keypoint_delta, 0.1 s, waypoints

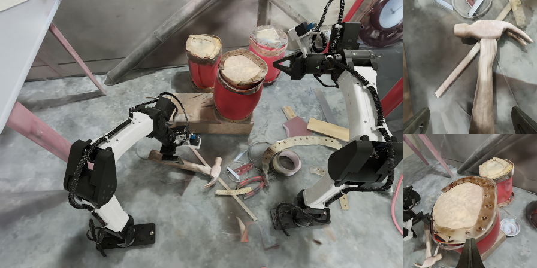R 228 493 567, -78 39 48, 60 25 76, 0. L -86 758 397, 47 88 -6, -21 5 -98, 94. Camera 862, -2 85 53, 100 3 0

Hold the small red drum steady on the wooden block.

R495502506492492491490492492 L508504499493491482506504479
